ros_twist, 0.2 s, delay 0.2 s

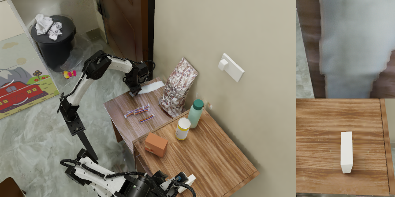R 220 -416 401, 71 3 -70, 4 -100 0, 93. L 422 271 21, 0 1 -100, -1 -100 -1, 55. Camera 46 -520 1285, 28 46 -84, 85 -52 0

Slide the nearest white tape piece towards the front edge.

right_twist: {linear: {x: 0.000, y: 0.000, z: 0.000}, angular: {x: 0.00, y: 0.00, z: 0.00}}
right_gripper: {position: 0.094}
left_twist: {linear: {x: -0.001, y: 0.001, z: -0.009}, angular: {x: 0.00, y: 0.00, z: 0.00}}
left_gripper: {position: 0.055}
